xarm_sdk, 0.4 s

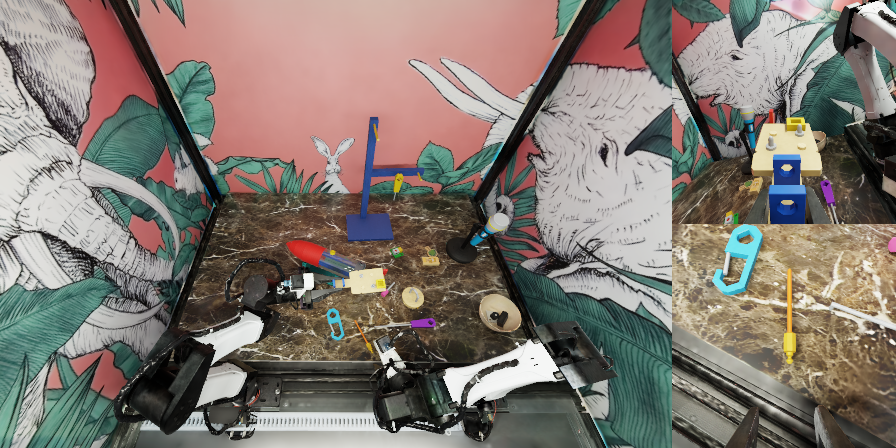R 60 -73 60, 58 32 -75, 46 -89 -2, 36. L 197 51 265, 6 -98 17, -95 -10 -28, 20. Camera -106 52 886, 62 0 -78, 0 -100 0
right.set_servo_cartesian([59.6, -72.8, 60.4, -178.3, -41.7, 26.1])
right.set_gripper_position(327)
left.set_servo_cartesian([197.0, 51.3, 265.4, -59.3, -70.7, 154.0])
left.set_gripper_position(180)

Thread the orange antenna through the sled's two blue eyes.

right.set_servo_cartesian([73.2, -69.9, 58.8, -179.9, -44.1, 26.6])
right.set_gripper_position(328)
left.set_servo_cartesian([197.1, 51.4, 265.2, -59.3, -70.7, 154.1])
left.set_gripper_position(0)
